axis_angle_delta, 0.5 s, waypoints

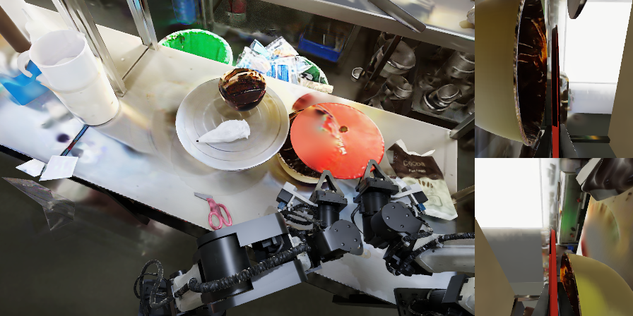R 306 -149 149, 99 -16 -4, -5 -2 -100, 7. L 274 -30 147, 99 -14 -3, 3 2 100, 7. Camera 3 190 745, 46 0 -89, 2 -100 1

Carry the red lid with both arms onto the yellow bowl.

right position: 0.4 4.3 -0.4; rotation: 0.58 -0.42 -0.70 1.9; gripper: 0.2
left position: 0.4 3.5 -1.0; rotation: -0.55 -0.37 -0.75 1.5; gripper: 0.3
